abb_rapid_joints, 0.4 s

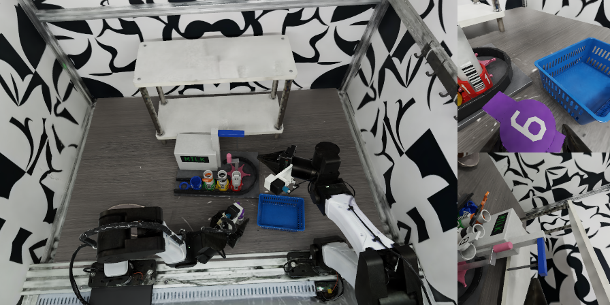R joints 5 58 25 20 -59 -81, 261 -134 241, 42 90 -12, 36 -4 93, 0. L joints -82 109 26 58 -35 -15, 151 -65 55, 68 -65 -34, -69 -72 0, 55. Camera -144 -34 933, 53 -1 -85, -5 -100 -2
T_ROB_R: MoveAbsJ [4.9,58.2,25.5,19.9,-59.0,-80.8], vmax, fine, tool0;
T_ROB_R: g_MoveTo 0.0;
T_ROB_L: MoveAbsJ [-82.2,109.0,26.2,57.9,-34.8,-15.2], vmax, fine, tool0;
T_ROB_L: g_MoveTo 54.6;

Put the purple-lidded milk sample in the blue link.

T_ROB_L: MoveAbsJ [-82.0,109.0,26.2,58.1,-34.8,-15.1], vmax, fine, tool0;
T_ROB_L: g_MoveTo 18.2;
